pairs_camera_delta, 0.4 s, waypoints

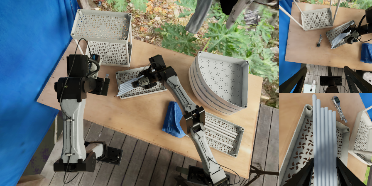R 2 -68 1060, -64 15 76, -38 -92 -13, 54. L -183 -42 780, 9 -10 99, 98 21 -6, 92. Camera 1021, 1 -33 -94

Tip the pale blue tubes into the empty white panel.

R: position x=+1 y=+1 z=+2 rotation rx=-0.3 ry=+0.2 rz=+0.1 grip=-7 | L: position x=+0 y=+0 z=+0
